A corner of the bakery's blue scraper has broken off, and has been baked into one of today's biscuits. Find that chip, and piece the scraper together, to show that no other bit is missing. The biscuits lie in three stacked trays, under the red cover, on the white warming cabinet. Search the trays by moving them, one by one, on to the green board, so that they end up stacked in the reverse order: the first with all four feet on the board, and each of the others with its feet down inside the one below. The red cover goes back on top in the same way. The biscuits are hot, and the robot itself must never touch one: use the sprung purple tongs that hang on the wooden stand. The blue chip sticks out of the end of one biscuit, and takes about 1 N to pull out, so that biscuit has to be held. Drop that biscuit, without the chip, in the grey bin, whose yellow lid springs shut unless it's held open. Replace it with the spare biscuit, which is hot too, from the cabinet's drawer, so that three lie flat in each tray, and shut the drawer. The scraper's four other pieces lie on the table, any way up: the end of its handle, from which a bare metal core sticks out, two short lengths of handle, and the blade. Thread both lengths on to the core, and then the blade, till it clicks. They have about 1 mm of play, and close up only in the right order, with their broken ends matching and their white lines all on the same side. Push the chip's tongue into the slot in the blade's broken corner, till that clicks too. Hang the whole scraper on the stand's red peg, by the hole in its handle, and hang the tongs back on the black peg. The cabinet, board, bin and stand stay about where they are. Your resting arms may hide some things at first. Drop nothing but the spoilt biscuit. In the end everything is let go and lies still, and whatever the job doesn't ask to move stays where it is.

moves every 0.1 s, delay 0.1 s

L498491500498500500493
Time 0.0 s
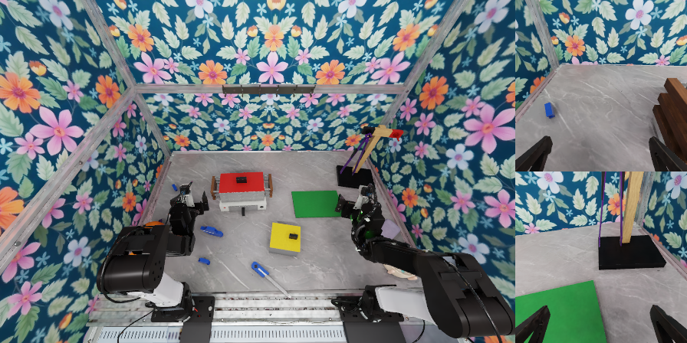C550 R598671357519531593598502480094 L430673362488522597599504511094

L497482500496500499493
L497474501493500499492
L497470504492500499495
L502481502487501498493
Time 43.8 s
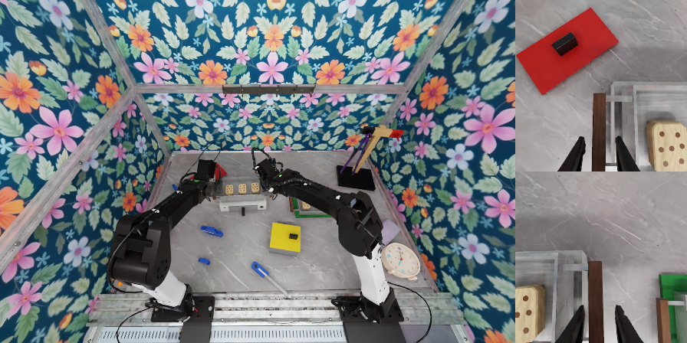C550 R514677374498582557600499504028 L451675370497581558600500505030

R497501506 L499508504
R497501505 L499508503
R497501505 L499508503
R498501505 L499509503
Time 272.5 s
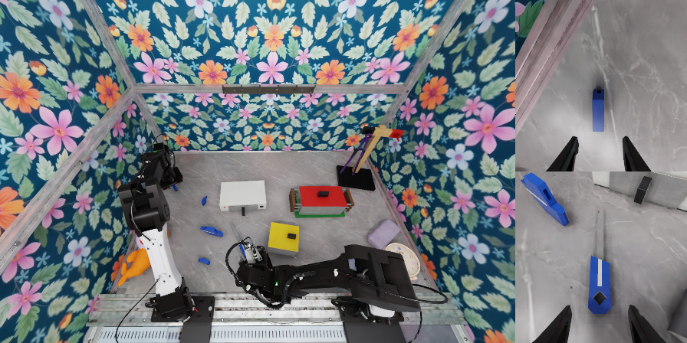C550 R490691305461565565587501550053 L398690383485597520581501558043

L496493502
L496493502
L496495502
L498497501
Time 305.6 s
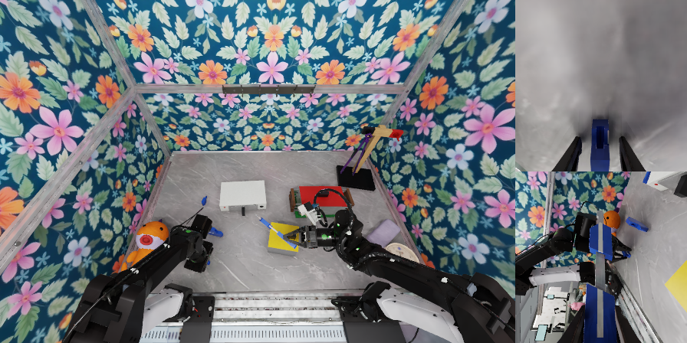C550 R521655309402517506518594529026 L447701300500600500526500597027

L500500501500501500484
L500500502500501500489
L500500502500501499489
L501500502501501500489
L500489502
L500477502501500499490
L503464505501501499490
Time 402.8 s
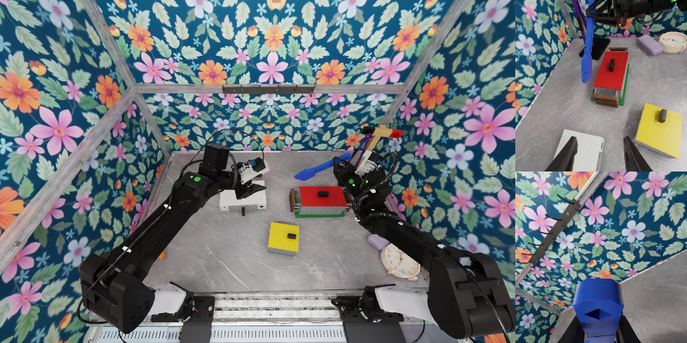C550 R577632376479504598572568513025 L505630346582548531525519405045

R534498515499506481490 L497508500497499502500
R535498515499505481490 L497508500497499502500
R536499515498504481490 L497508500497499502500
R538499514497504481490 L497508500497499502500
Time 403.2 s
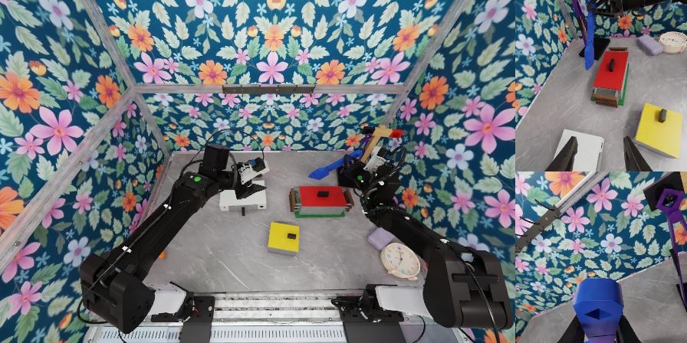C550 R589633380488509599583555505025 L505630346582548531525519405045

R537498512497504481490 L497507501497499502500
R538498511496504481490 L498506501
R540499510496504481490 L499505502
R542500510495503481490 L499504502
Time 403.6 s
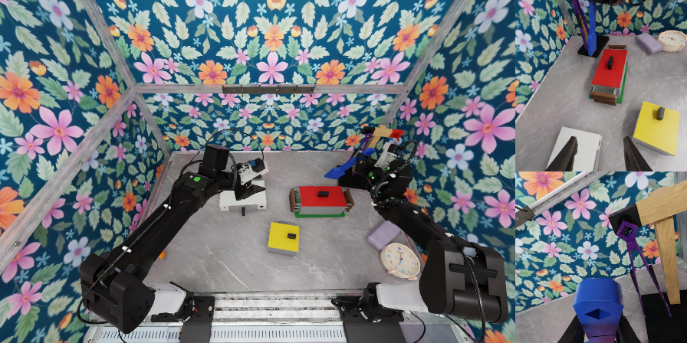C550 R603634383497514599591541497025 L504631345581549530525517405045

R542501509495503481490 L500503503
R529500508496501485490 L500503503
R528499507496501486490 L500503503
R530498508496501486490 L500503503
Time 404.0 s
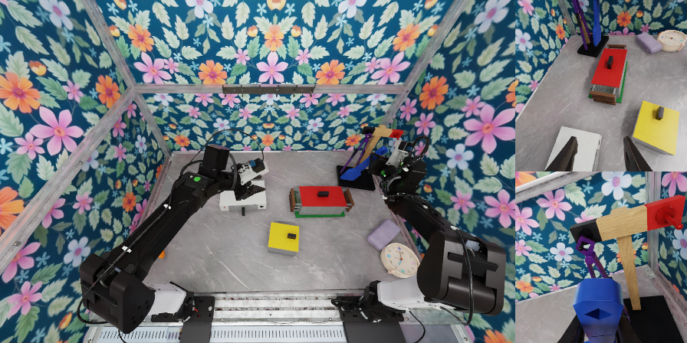C550 R617635384505519598596527490025 L504631345581550530525517405045

R537497509495502485490 L500503503
R533497507496502487490 L500503503
R526498509496500489490 L500503503
R519499510496499490490 L500503503
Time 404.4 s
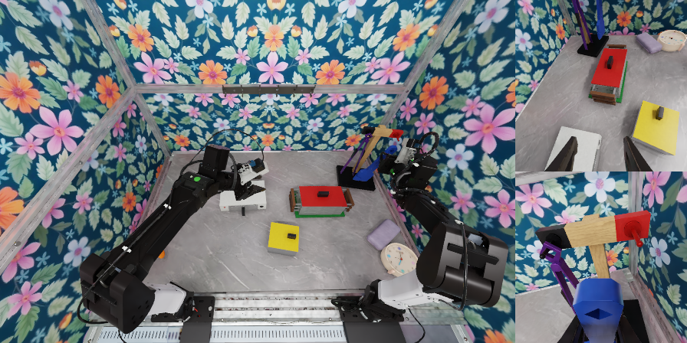C550 R628635386512522597598515485025 L504631345581550530525517405045

R517498512497499491490 L500502502
R515498510498499493490
R513497509498499494490
R511496508499499495490
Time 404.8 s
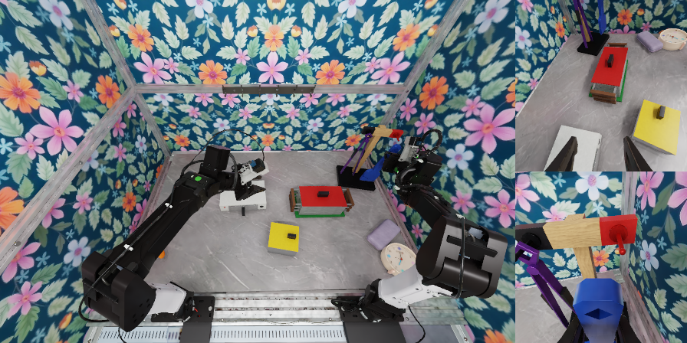C550 R633636388514524596598509484025 L504632346581551530525517405045

R510495508499499495490
R509495507499499495490
R510496508499499495490
R510496507499499495490
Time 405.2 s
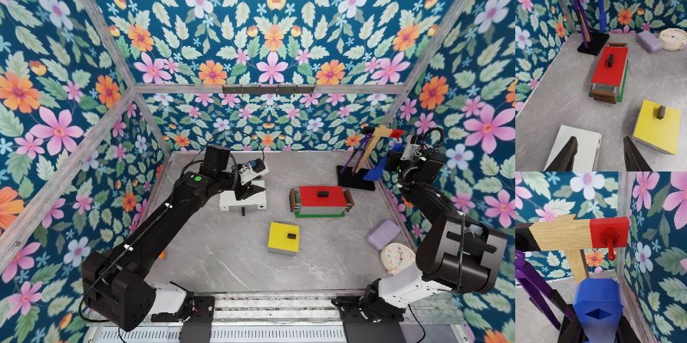C550 R636636389515525596598505483025 L504632346581551530525517405045

R507496506499499496490
R504496505500499497490
R502495505
R501495505
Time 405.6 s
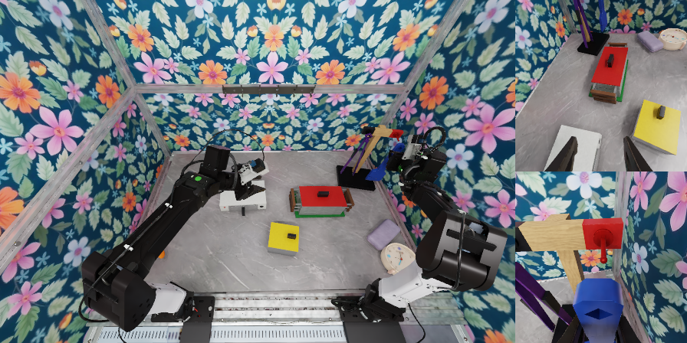C550 R638636390516526595598503483025 L504632346581551530525517405045

R501495505
R501495505
R502495505
R502495505
R501496504
R501496503
R501496503
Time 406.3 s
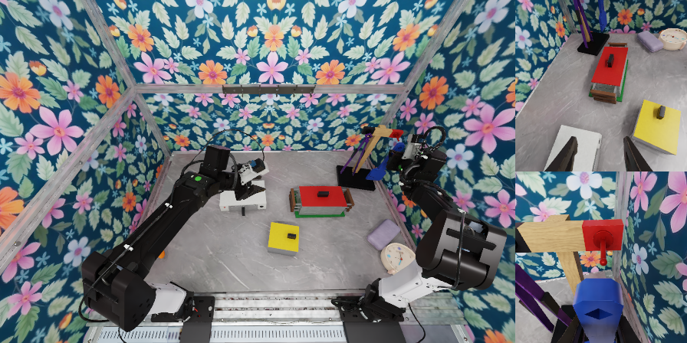C550 R638636390516526595598503483025 L504632346581551530525517405045

R501496503
R501496503
R501496503
R501496502
R500498501
hold
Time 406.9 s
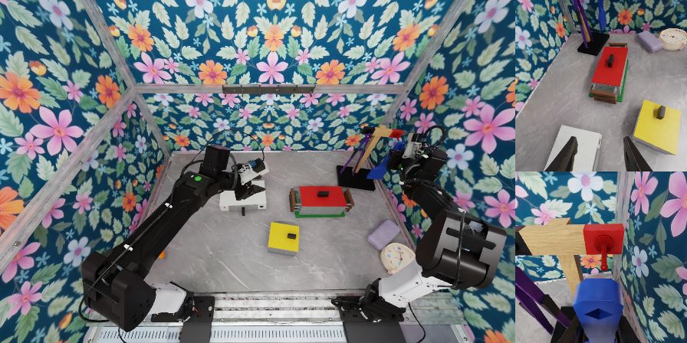C550 R638635391515525596599502484025 L504632346581551530525517405045

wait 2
R501500503
R502500505
R503500507
R503501508499499500490
R503501508
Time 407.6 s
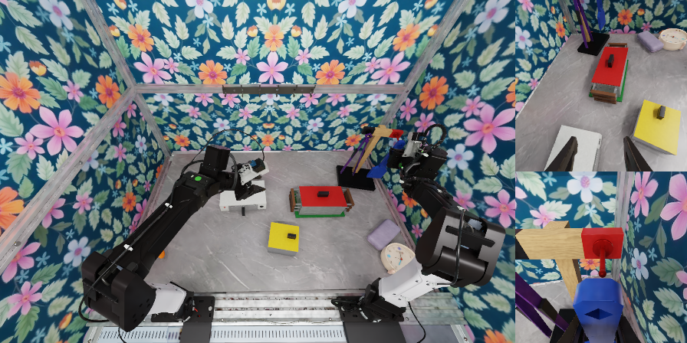C550 R639635392515525596599501484025 L504632346581551530525517405045

R503501508
R502502504
R501502502
hold
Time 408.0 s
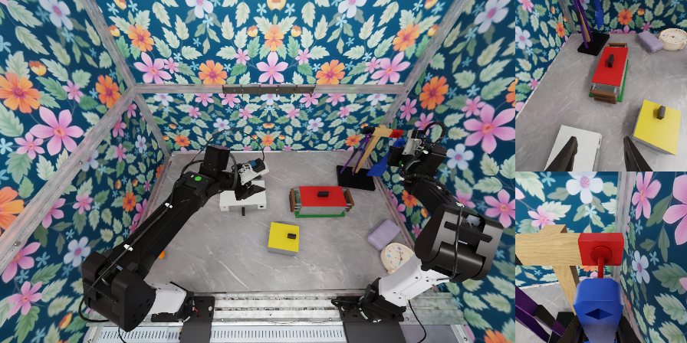C550 R640635395515525596599501485025 L504632346581551530525517405045

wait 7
R500500502
R499500504
R499500506
R498500506500499500490
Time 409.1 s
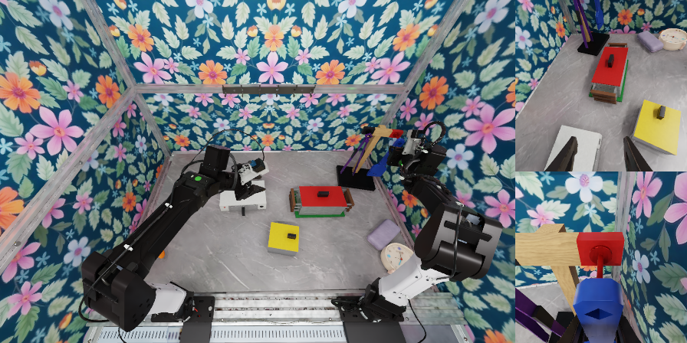C550 R640635395515525596599501485025 L504632346581551530525517405045

R497501506
R498501506
R497501507
R498500508
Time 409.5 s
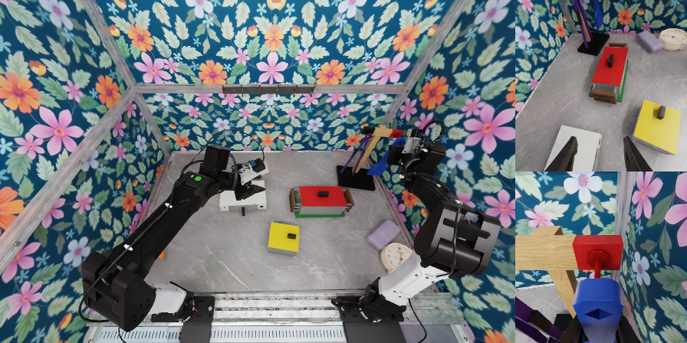C550 R641636397515525596599501485025 L504632346581551530525517405045

R498500509
R498500510
R497500508
R497501508499501500490
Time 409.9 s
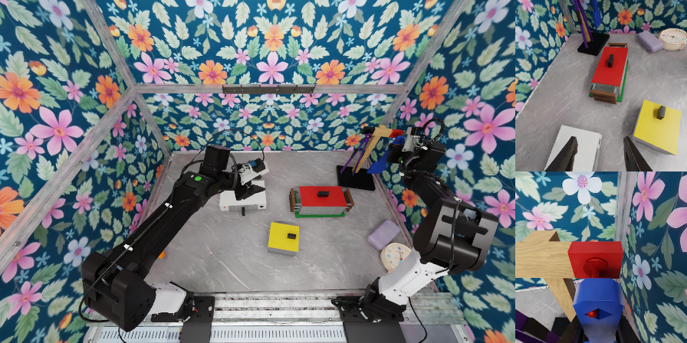C550 R642635399514525596599501485025 L504632346581551530525517405045

R497501508
R496502507
R496504505
R497505503
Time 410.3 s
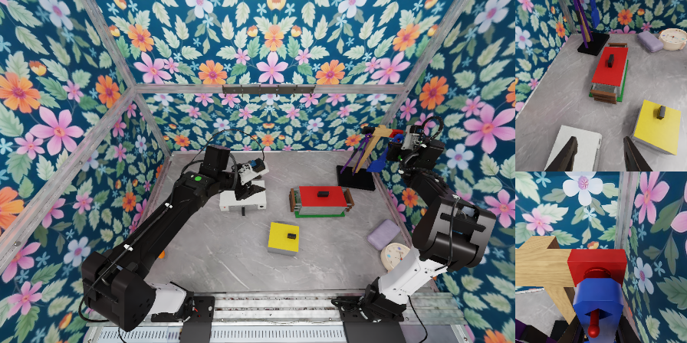C550 R642635401514525596599501486025 L504632346581551530525517405045

R497503502
R497502502
R497501502
R497501502
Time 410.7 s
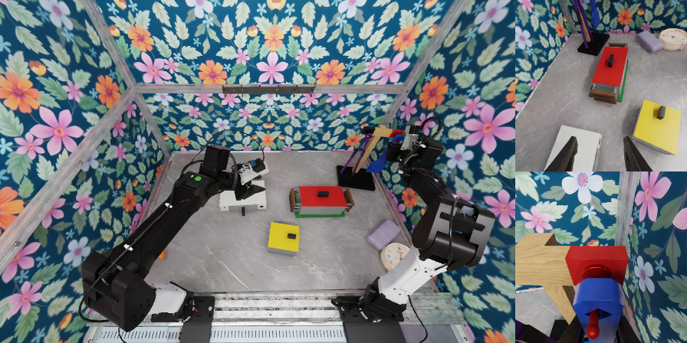C550 R642636402514526596599501486025 L504632346581551530525517405045

R497501502
R497501502
R497500502
R498500501
hold
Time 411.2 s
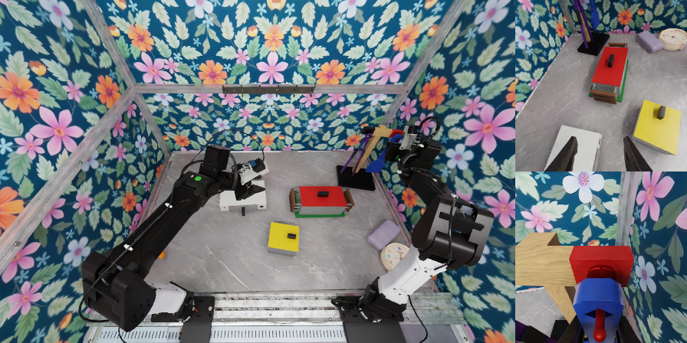C550 R641636402514526596599501485025 L504632346581551530525517405045

hold
hold
R500500500500500501535
R500500500500500501535
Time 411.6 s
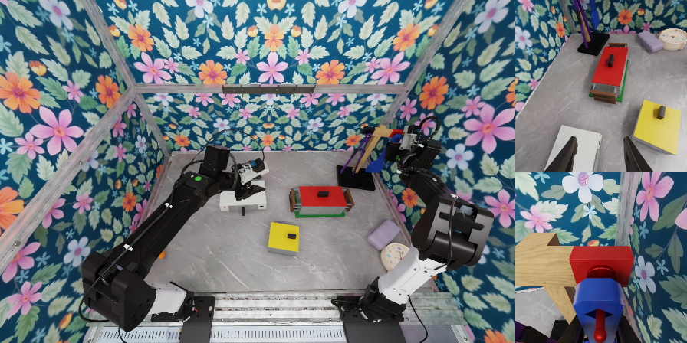C550 R641636402514526595599501485028 L504632346581551530525517405045

R500500500500500501529
R499503499
R499505499
R499505499
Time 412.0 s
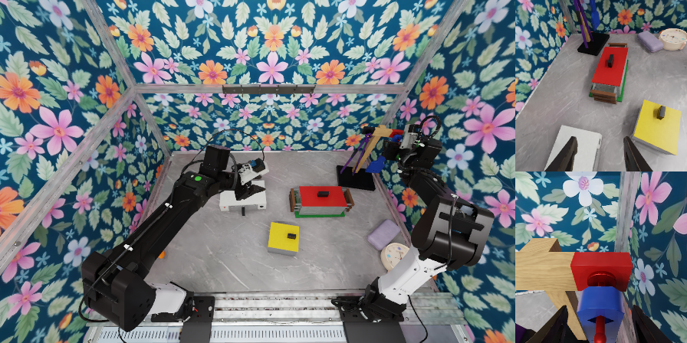C550 R641635402514525596599501485059 L504632346581551530525517405045

R499505499
R499507486
R498510473499501501500
R496513462
R494506456
R498493468
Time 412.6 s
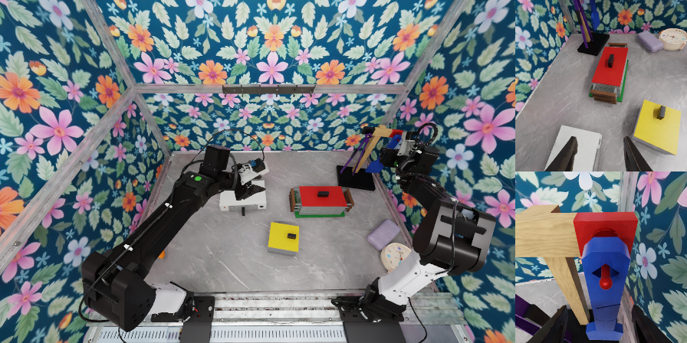C550 R639641396515529595599502484059 L504632346581550531525517405045

R497492472503500499500
R496496474
R495504471
R497503478
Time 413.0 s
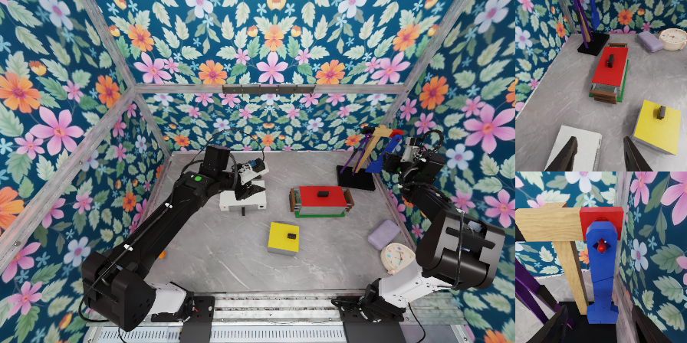C550 R638640388516527595599501483059 L504632346581550531525517405045

R497501481
R496501483
R496503481
R497501482
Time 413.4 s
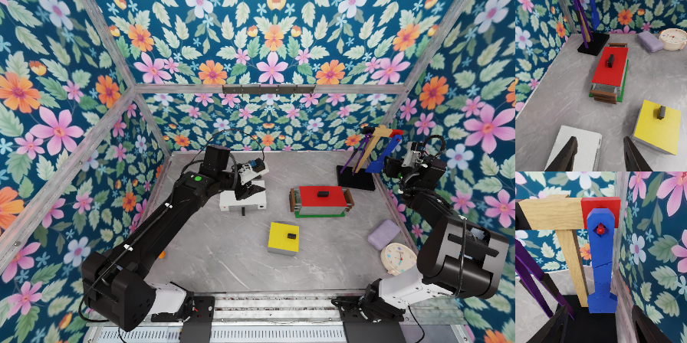C550 R638641384516527595598502483059 L504632346581550531525517405045

R498501483
R498501483
R497502483
R497502485
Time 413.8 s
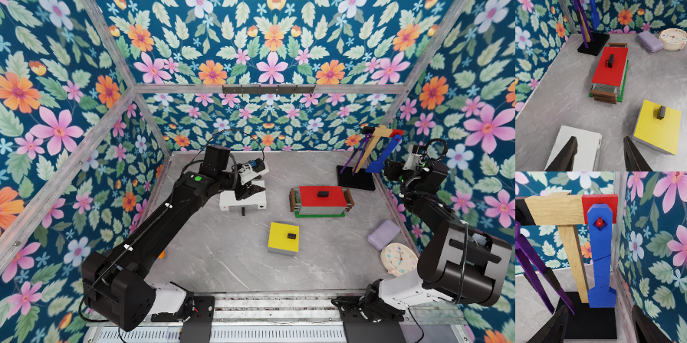C550 R637641381516526595598502483059 L504632346581550531525517405045

R497502488
R498501491
R499502492
R499502492
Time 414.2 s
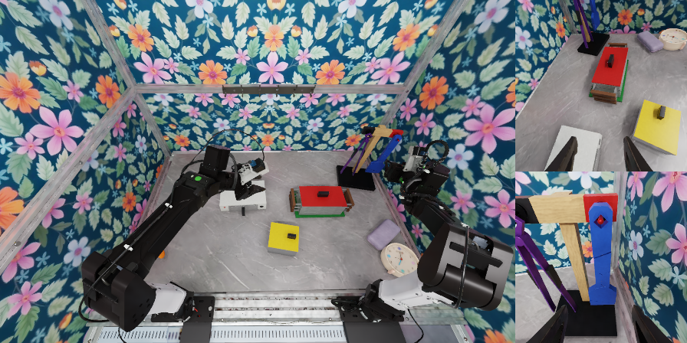C550 R637641380516526595599502483059 L504632346581550531525517405045

R499502492
R499502492
R499502492
R499501493
R499500496
R499501497
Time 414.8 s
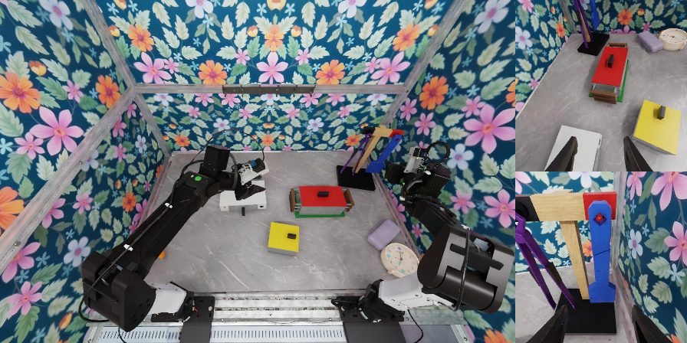C550 R637641378516526595599502483059 L504632346581550531525517405045

R499502497
R499502497
R499502497
R499501498
R499501498
R500500498
R500500498
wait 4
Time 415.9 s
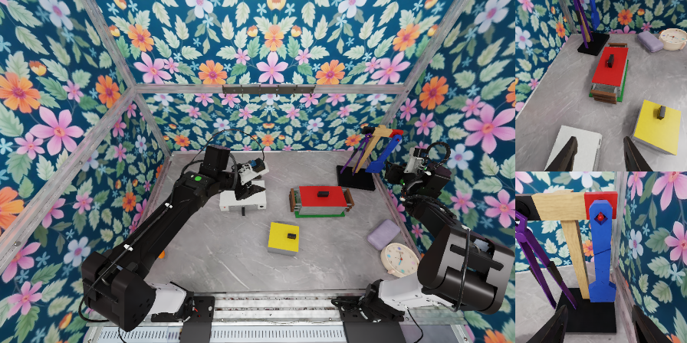C550 R637641378515526595599502484059 L504632346581550531525517405045

hold
R499502499
R499502500
hold
hold
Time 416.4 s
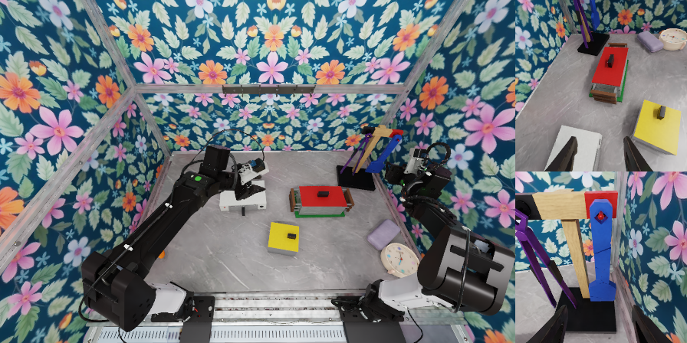C550 R637641377515526595599502484059 L504632346581550531525517405045

hold
hold
hold
hold
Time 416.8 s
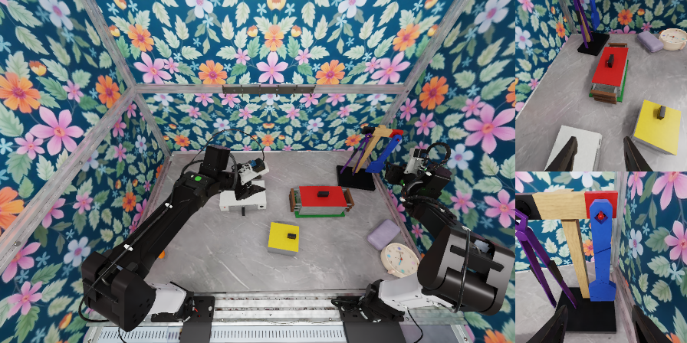C550 R637641377515526595599502484059 L504632346581550531525517405045

hold
hold
hold
hold
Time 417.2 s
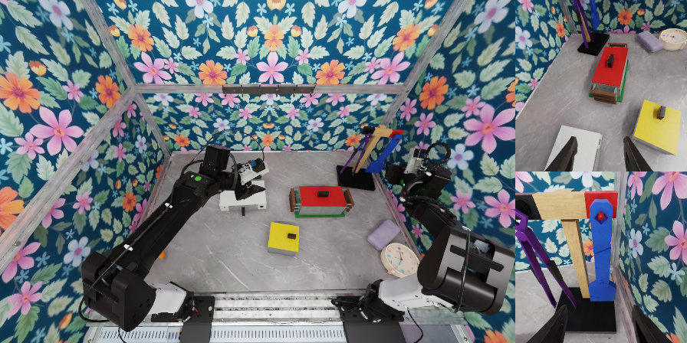C550 R637641377515526595599502484059 L504632346581550531525517405045

hold
hold
hold
hold
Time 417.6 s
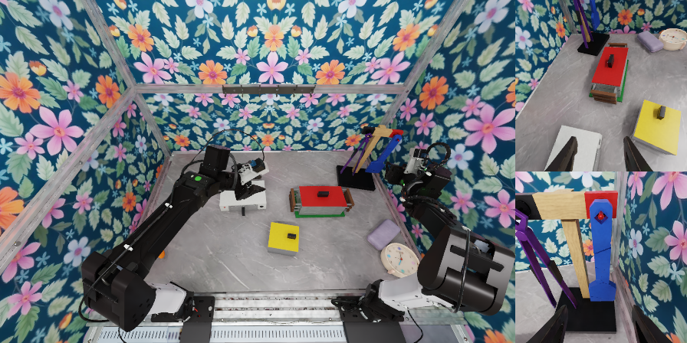C550 R637641377515526595599502484059 L504632346581550531525517405045

done
